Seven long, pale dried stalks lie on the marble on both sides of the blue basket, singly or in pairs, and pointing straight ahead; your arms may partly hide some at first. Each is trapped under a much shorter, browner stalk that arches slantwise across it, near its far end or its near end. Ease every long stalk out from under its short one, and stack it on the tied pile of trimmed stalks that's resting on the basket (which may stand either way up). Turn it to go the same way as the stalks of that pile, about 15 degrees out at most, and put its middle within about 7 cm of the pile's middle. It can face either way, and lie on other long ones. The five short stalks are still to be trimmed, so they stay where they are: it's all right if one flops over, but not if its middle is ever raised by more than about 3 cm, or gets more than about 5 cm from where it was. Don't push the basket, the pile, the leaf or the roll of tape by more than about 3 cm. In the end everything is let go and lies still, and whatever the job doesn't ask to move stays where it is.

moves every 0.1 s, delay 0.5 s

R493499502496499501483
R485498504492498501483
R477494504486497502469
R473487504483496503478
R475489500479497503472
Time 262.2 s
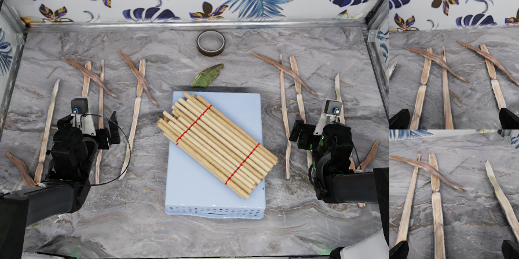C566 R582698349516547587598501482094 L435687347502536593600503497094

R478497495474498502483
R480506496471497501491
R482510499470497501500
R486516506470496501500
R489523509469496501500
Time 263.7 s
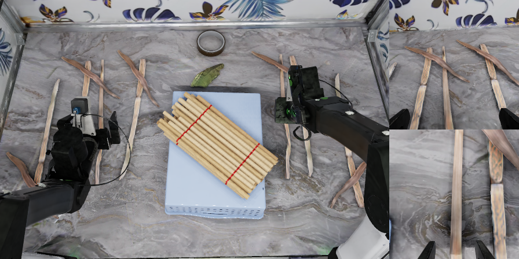C566 R564703358504589546600497496041 L435687347502536593600503497094

R502513501
R502510501
R502507501
R502504501
R502504501
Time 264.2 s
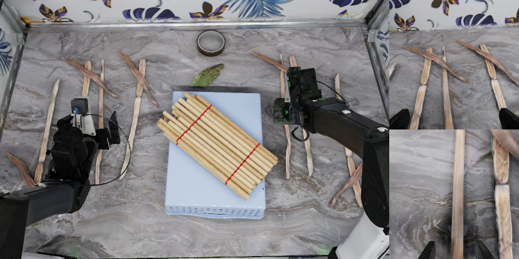C566 R564706359504588547600497496041 L435687347502536593600503497094

R502504500
R502504500
R502504500
R502503499
R502503499
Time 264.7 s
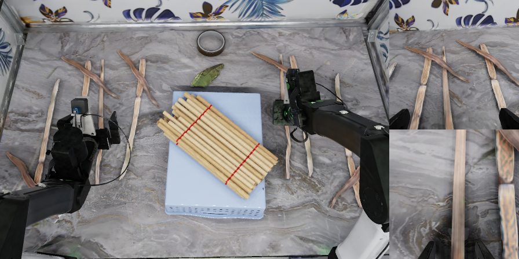C566 R564708359504588547600497496041 L435687347502536593600503497094

R501503498
R501503498
R501503498
R501503498
R501503498499500500479
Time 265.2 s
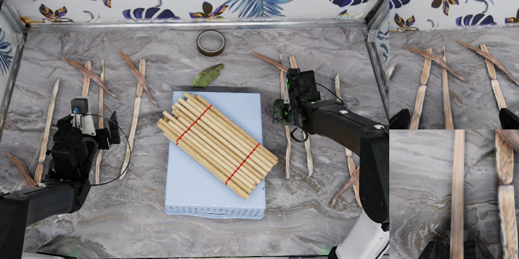C566 R564708360504588547600498496041 L435687347502536593600503497094

R501502498499500500479
R500502497498500500484
R499502497498499500495
R498502497498499500494
R498502497
R498502497498499500494
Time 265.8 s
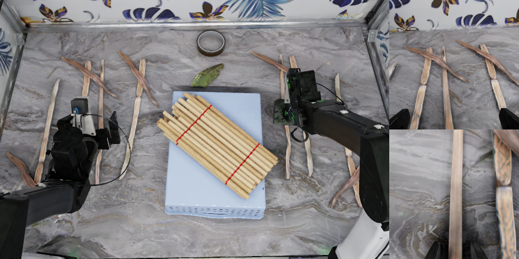C566 R564708360504588548600497496026 L435687347502536593600503497094

R498502497498499501495
R498497497497499501488
R499491497495500501488
R499491494495500501489
R499493492496500501490
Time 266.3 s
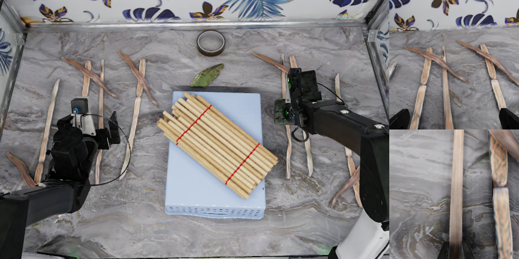C566 R565708360505588548600497495013 L435687347502536593600503497094

R499495486
R498495482
R498495473498500501490
R499492470
R499492467499501500490
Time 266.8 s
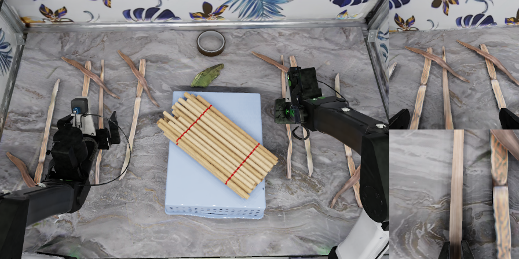C566 R565707360505589545600497496012 L435687347502536593600503497094

R498492469
R499492478
R499492482500502500490
R499492484
R499492483
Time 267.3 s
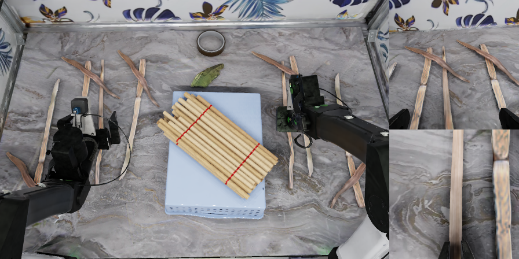C566 R565708352504590543600497497012 L435687347502536593600503497094

R500492484
R500492490
R500487491500502500490
R500483489499502500490
R500483490
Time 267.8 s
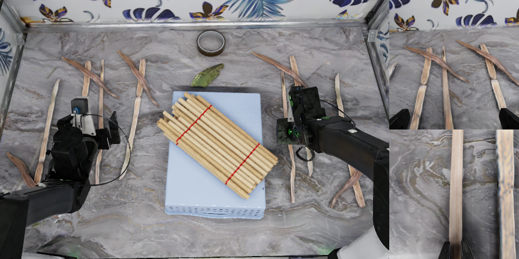C566 R565708344504592540600497497012 L435687347502536593600503497094

R500483495
R499485501503501500490
R499486504504501500490
R499486504504501500490
R499486504504501500490
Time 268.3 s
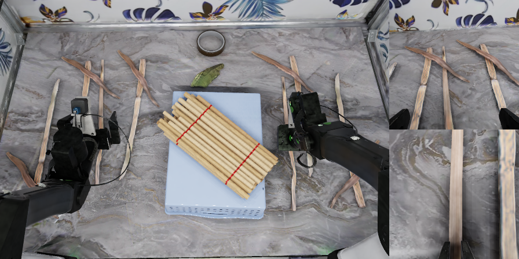C566 R565707339504593537600496497012 L435687347502536593600503497094

R499487505504501501490
R499489508505501501490
R499491509505501501490
R500493509504501501490
R500495508504501500490
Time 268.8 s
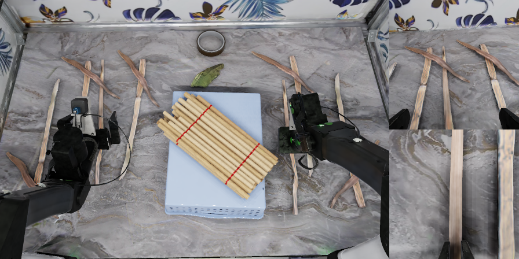C566 R565707336505594534600496497012 L435687347502536593600503497094

R500495508503501500490
R500496507
R500497505
R501499502
hold
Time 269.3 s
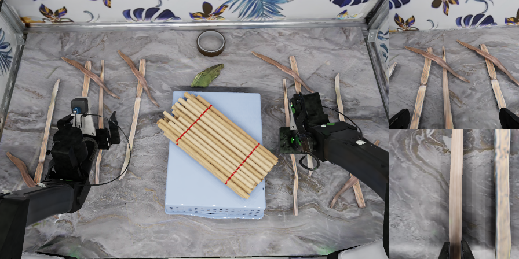C566 R565705336504594535600497496012 L435687347502536593600503497094

hold
hold
hold
R498490495
R495479491
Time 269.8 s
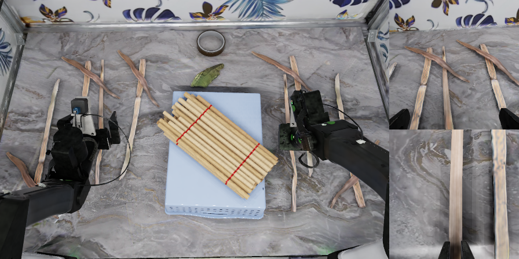C566 R564703338504592538600497496012 L435687347502536593600503497094

R491456491500496500490
R489440493500492500490
R485439494499485500490
R481448491496478499490
R474466485492473497490
R468476483491470497490
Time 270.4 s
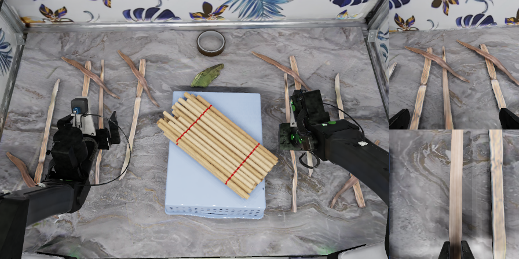C566 R564700338504592539600497496012 L435687347502536593600503497094

R462484483491469497490
R460490485492468498490
R457497486492469498490
R455501486492469498490
R468505488493477498490
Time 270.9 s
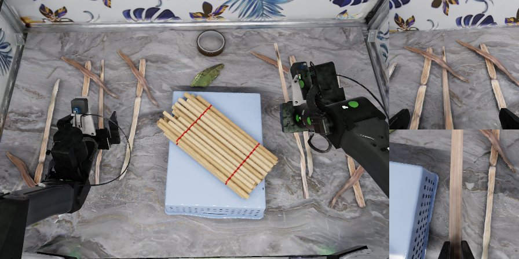C566 R556674341496589546599497514012 L435687347502537593600503497094

R467505489494478499490
R465505489494478499490
R467505491495480499490
R461510490495481499490
R464515489495483499490
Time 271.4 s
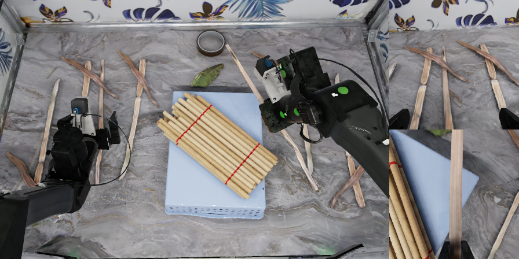C566 R540666338482590540588496548012 L435687347502537593600503497094

R464517490495485499490
R470516492495488500490
R481518496496492500490
R489520498497495501490
R493521499497496501490
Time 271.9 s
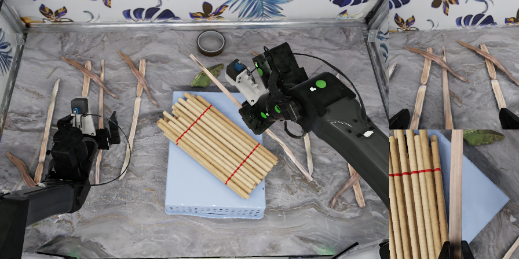C566 R528665337475590535575495566012 L435687347502537593600503497094

R494525497497496501490
R495525496496496500490
R495523496496497500490
R495521496496497500490
R495523495496497500490
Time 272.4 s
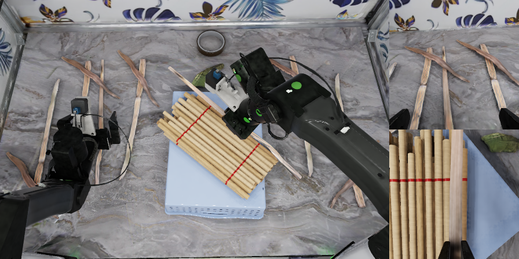C566 R520668335473591531568496573012 L435687347502537593600503497094

R496525494495497500490
R496523494495497500490
R496519495496497500490
R496517495496497500490
R497516494495497499490
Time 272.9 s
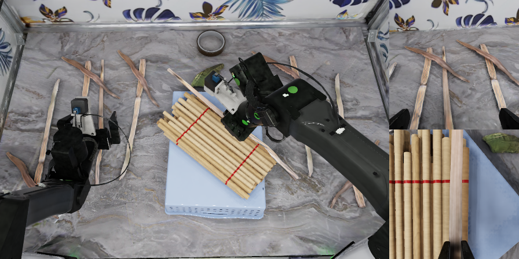C566 R519672336472591532568495573012 L435687347502537593600503497094

R497516494495497499490
R497516494495497499490
R498514494495497499490
R499509495497498500490
R499504497
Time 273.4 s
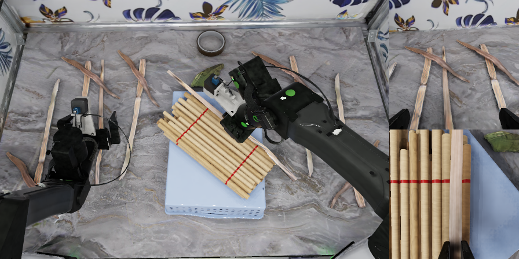C566 R519674336472590532568495573012 L435687347502537593600503497094

hold
hold
R500498500
R500498500
R500498500
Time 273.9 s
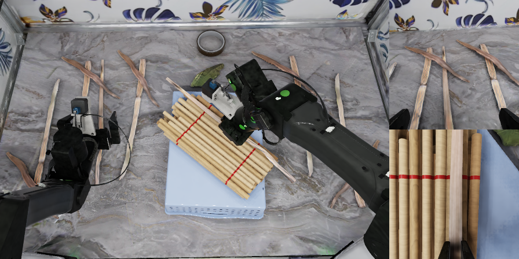C566 R519678334472592527566498575012 L435687347502537593600503497094

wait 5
R500498500500500500514
R500498500500500500513
R500498500500500500511
hold
hold
hold
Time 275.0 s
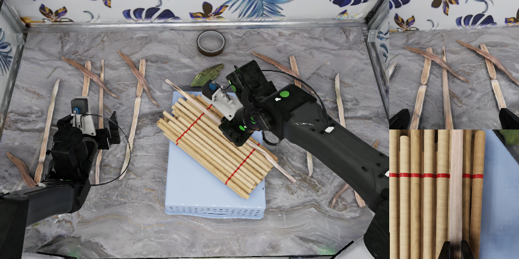C566 R518678334472592527566498575013 L435687347502537593600503497094

R503487502
R506476503
R519472510501504500505
R530475515501508501505
R542482517500512500500
R545493517500514500506
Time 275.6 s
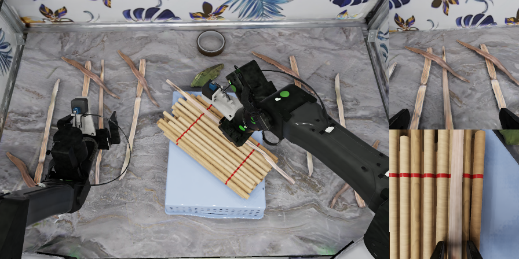C566 R518678334472592527566498575024 L435687347502537593600503497094

R542500518501515501506
R540506517502516501500
R540514518502518501505
R539518519502520501505
R535516520503519501500
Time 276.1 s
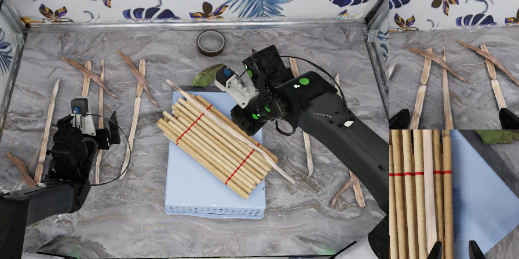C566 R527671339473592529572498570029 L435687347502537593600503497094

R535516522504520501500
R536517523505521501500
R533517522505520500500
R535519522504520500500
R536521523504521500500
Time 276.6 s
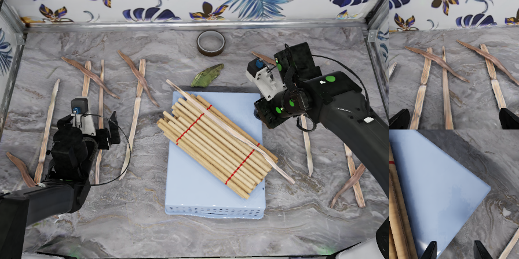C566 R542676344479592533584499554038 L435687347502537593600503497094

R537524523503521500500
R539529522502520499500
R539531522502520499500
R541531522502520499500
R532524517502515499500
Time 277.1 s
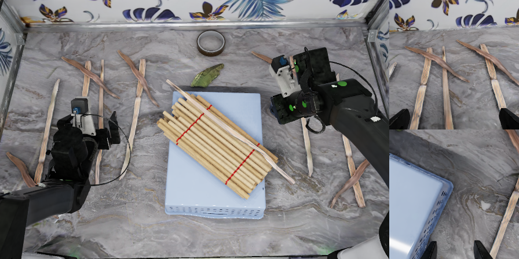C566 R554681350486590541594499535038 L435687347502537593600503497094

R528525515502512499500
R524526514502510499500
R524529513501509499500
R522527510500508499500
R516524506500506498500
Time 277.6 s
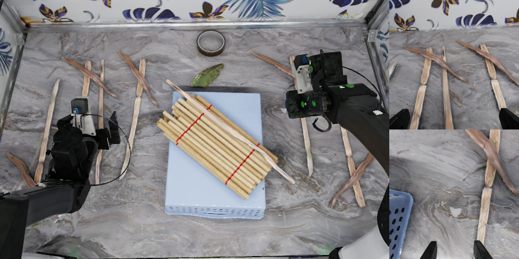C566 R567690357495589544599499513038 L435687347502537593600503497094

R511522505501505498500
R508522503500504498500
R508522502500504499500
R508520502500504499500
R508519502500503499500
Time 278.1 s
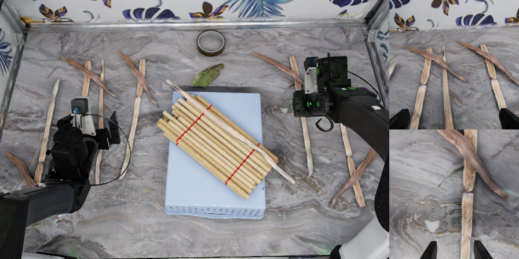C566 R573697361498589546600499505038 L435687347502537593600503497094

R508519502499503499500
R508520501499503499500
R508517500499503499500
R507515499499503499500
R507512500499503499500
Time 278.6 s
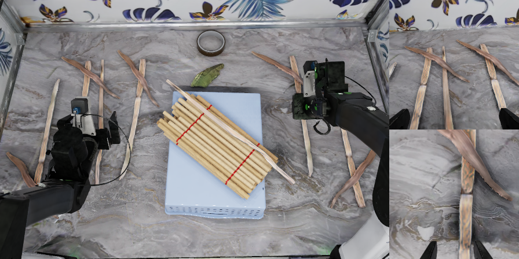C566 R574702361499588547600499504038 L435687347502537593600503497094

R507511500499503499500
R507512499498503499500
R507512499498503499500
R507511498498503499500
R506506498
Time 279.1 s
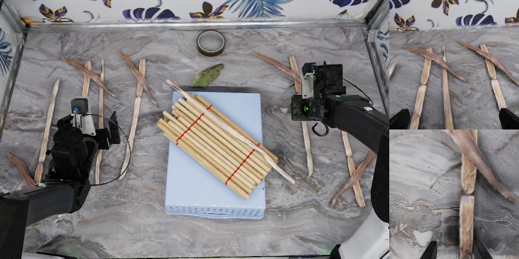C566 R574704362499588548600499504038 L435687347502537593600503497094

R503502500
hold
hold
hold
hold
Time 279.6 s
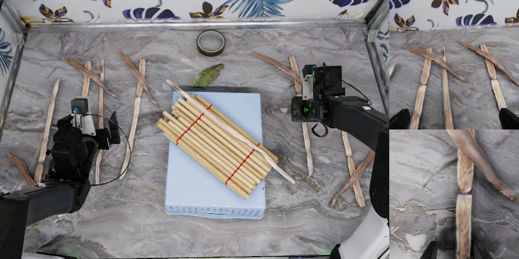C566 R575707361500589546600499502038 L435687347502537593600503497094

R502500500
R506501500500499500500
R505502500500499500482
R504504500500498500482
R500505500500497500485
R498505499500497500495
R498504499500498500494
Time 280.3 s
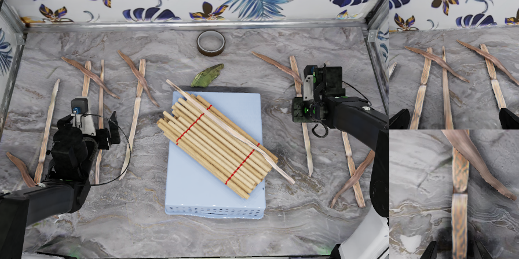C566 R576707362502589546600498500038 L435687347502537593600503497094

R498503498
R498503497499498500493
R498503497499498500494
R498497497497498500486
R498492497496498500486
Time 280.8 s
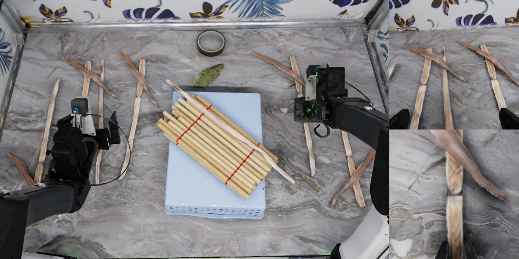C566 R578708362502588547600498500016 L435687347502537593600503497094

R499492494495498500486
R499492492496499500490
R499494486496499500490
R499494480496499500490
R499494470496499500490
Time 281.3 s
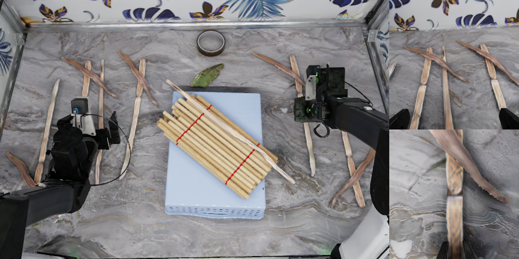C566 R578708362502588547600497500015 L435687347502537593600503497094

R499494464496499500490
R499493462496499501490
R499493464497499501490
R499493465
R499493466498499500490
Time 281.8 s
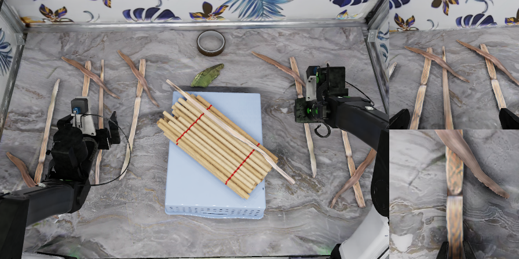C566 R578708360502589545600497500015 L435687347502537593600503497094

R499493466
R499493468
R499492477
R499492481
R499492484
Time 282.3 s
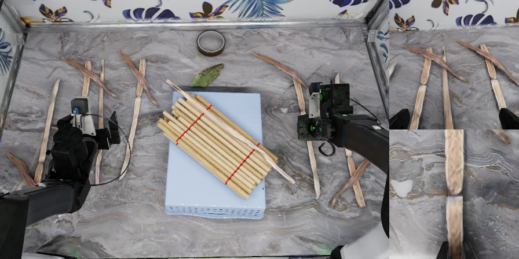C566 R578708346502591541600497501015 L435687347502537593600503497094

R500492484
R499492486
R499492491
R500488490500499500490
R500484489498499500490
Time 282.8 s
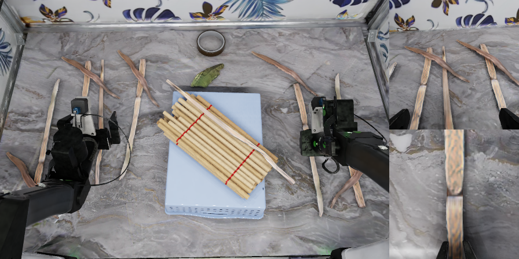C566 R579708336502592540600497501015 L435687347502537593600503497094

R499485490
R499488493
R500490497
R500490500
R499489502
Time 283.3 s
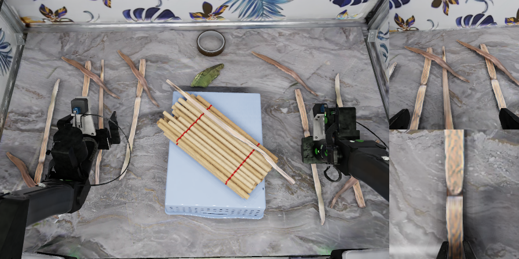C566 R579707331502592539600497501015 L435687347502537593600504497094

R499490503
R499491504
R499494504
R499497502
hold
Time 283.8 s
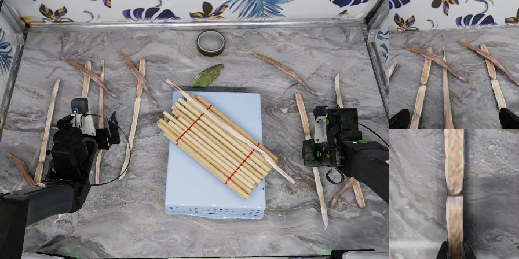C566 R579706328503593536600497501015 L435687347502537593600504497094

hold
hold
R498489499
R496478497
R488458506501498501490
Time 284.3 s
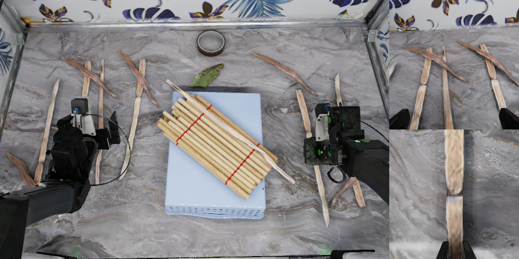C566 R579704329502593538600497502015 L435687347502537593600504497094

R482445513501496501490
R470444515500489500490
R464450511498484500490
R456463502495479500490
R452472498493476499490
R452486494492477498490
R455495491492478498490
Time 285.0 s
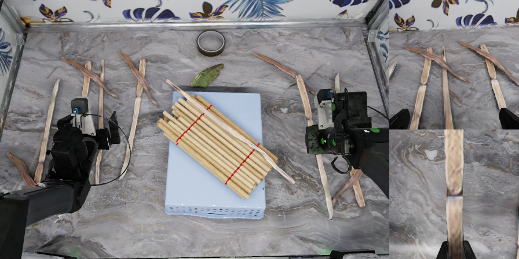C566 R575688334500590543600497505015 L435687347502537593600504497094

R463500490493482498490
R463501491494482498490
R460500492496482498490
R461501493496483499490
R459502492497483499490
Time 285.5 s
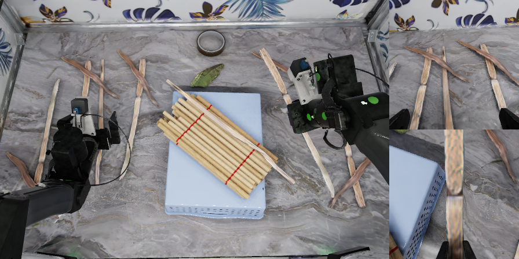C566 R556669339488589544595497532015 L435687347502537593600504497094

R459503493497484499490
R455503492497483499490
R469505495497488499490
R469509495497490499490
R467512494497490498490
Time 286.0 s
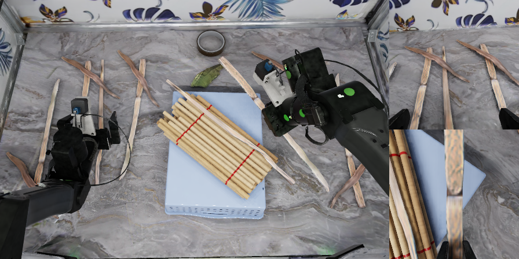C566 R541665336479590538584497554015 L435687347502537593600504497094

R462513495497490498490
R465512495498491499490
R479518498498495499490
R489522501
R492525503
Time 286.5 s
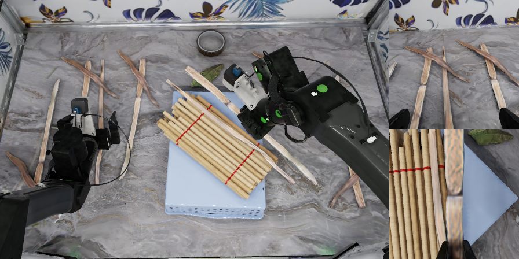C566 R527664333473590533573497568015 L435687347502537593600504497094

R492529502
R493529500
R493526501
R494522501
R495521502
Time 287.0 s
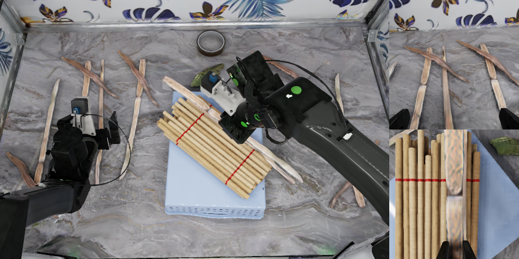C566 R517666331470591530567498575015 L435687347502537593600504497094

R496523501
R497525500
R497523500
R497519500
R497516501
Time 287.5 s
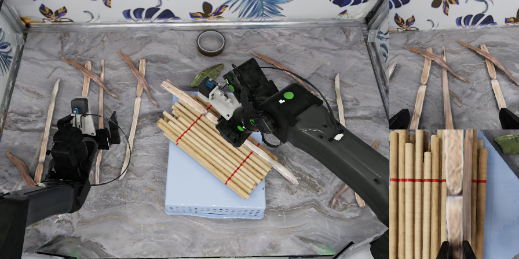C566 R516670331470591529566498575015 L435687347502537593600504497094

R497516500
R498516500
R498516499
R498514499
R499509499
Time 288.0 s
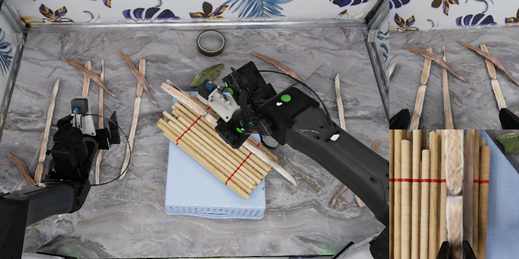C566 R516673332470591530566498575015 L435687347502537593600504497094

R499502501
hold
hold
hold
hold
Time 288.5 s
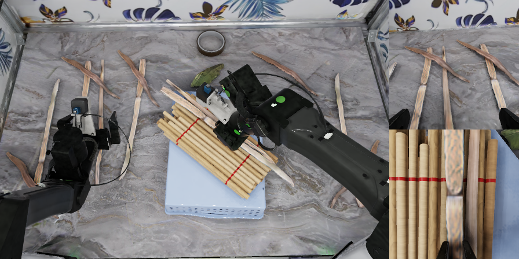C566 R515677331471592528566498575015 L435687347502537593600504497094

R501500500500500500514
R501500500500500500513
R501500500500500500511
hold
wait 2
R505489500
